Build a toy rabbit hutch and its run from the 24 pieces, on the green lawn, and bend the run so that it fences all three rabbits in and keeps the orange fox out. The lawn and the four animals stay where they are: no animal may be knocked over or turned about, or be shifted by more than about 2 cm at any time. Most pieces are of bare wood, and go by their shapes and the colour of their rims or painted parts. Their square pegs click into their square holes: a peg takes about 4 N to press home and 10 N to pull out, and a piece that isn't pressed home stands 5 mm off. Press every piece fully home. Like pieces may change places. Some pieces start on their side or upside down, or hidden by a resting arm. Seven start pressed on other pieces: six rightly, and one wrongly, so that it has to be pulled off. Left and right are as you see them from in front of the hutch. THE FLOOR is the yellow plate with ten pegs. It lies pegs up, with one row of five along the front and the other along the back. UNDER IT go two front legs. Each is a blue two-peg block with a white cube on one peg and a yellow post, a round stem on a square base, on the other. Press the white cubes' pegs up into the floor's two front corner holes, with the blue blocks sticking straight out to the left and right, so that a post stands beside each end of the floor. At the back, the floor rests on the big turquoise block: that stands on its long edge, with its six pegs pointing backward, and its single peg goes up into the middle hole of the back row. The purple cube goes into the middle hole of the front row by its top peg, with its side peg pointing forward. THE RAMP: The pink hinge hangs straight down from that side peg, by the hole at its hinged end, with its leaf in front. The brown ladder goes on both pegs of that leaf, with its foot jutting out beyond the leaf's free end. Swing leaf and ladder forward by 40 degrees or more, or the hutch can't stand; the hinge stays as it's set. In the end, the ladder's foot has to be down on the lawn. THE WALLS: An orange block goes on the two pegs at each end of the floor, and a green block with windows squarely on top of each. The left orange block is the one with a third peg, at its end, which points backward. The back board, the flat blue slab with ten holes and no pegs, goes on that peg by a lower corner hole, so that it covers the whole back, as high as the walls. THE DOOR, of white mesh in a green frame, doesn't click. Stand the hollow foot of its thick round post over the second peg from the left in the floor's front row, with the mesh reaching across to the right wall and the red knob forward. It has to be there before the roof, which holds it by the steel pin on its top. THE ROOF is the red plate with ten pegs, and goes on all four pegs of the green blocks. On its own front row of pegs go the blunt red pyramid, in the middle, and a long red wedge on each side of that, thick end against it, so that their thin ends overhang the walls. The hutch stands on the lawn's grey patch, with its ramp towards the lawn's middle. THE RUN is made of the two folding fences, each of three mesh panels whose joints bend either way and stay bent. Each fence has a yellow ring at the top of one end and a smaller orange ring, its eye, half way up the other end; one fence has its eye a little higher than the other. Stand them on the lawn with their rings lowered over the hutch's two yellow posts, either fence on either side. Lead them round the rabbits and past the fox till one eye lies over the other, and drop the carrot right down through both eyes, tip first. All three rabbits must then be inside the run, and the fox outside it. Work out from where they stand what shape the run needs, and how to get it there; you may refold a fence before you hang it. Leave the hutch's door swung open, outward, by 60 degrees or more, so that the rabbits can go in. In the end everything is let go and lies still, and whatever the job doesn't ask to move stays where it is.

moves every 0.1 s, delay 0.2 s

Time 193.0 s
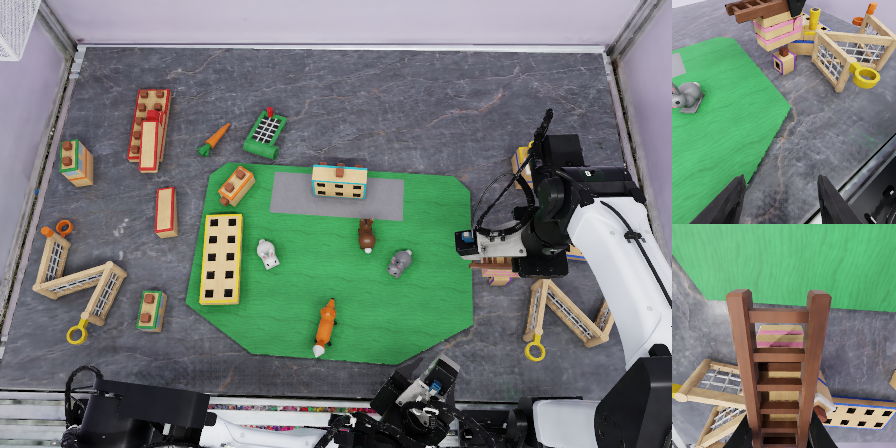C567 R570692312500600500502500600031 L536700270553550568579501438053

hold
R498504502500499500490
R495508504501497500490
R496513504
R498516504500498500490
R500512505
R500507506
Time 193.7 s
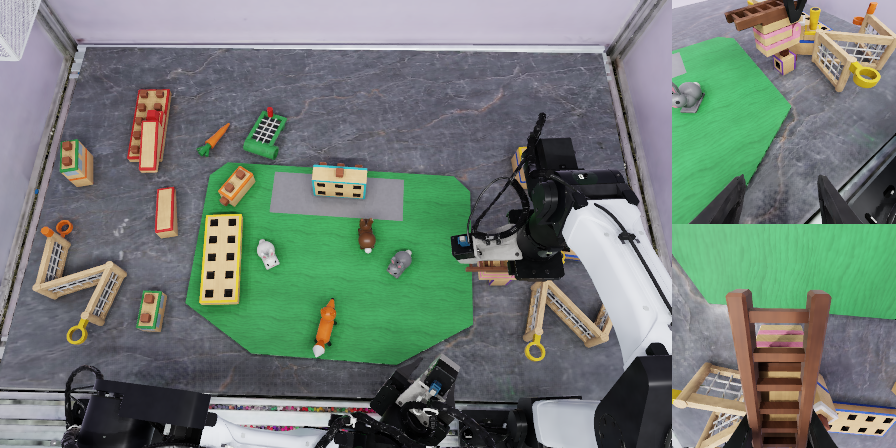C567 R569694311500600500500500600031 L536700270553550568579501438053

R500505506
R500504505
R500504504
R500504504
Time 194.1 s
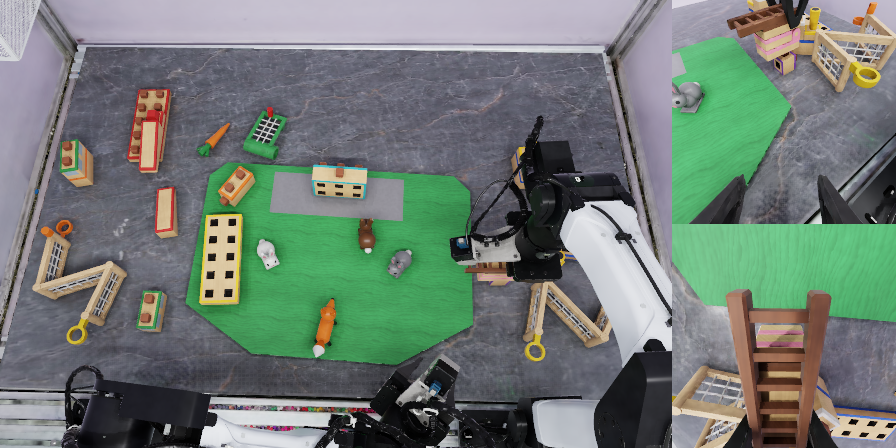C567 R569696311501600500500500600031 L536700270553550568579501438053

R500504503
R500502503
hold
hold
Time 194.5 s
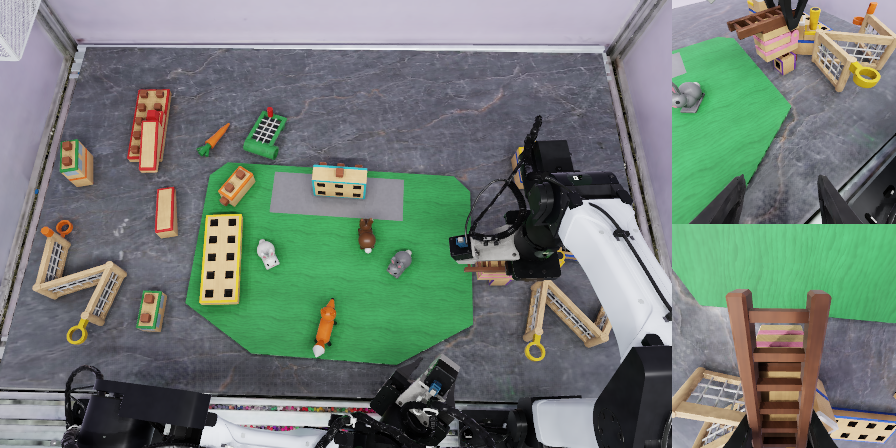C567 R569697312501600500499500600031 L536700270553550568579501438053

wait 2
R500502500
R500505500
R500507500
R500509499
R501514494496500499490
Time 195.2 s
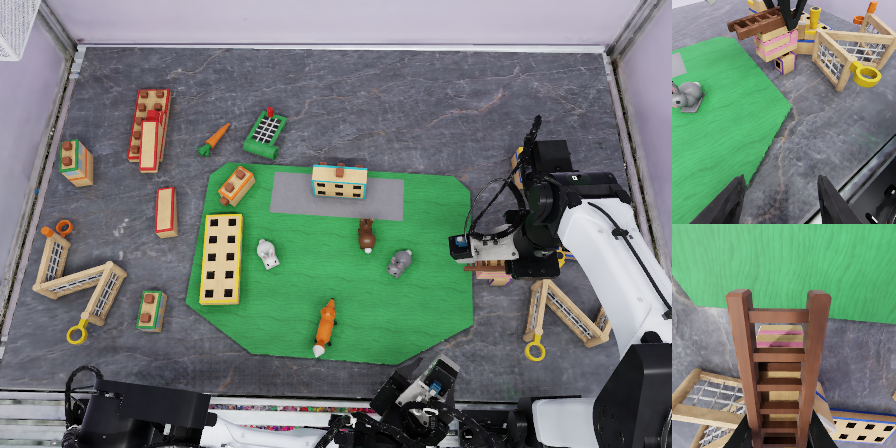C567 R569697312501600500499500600031 L536700270553551568579501438053

R502517489493500499490
R502516488493500499490
R502513489494500499490
R501506494498500499490
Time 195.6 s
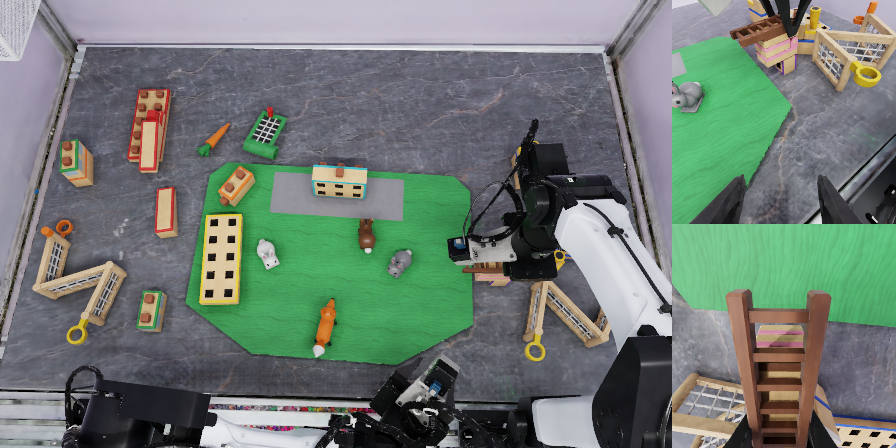C567 R569700312501600499499501600031 L536700270553551568579501438053

R500501500501500500490
hold
hold
hold
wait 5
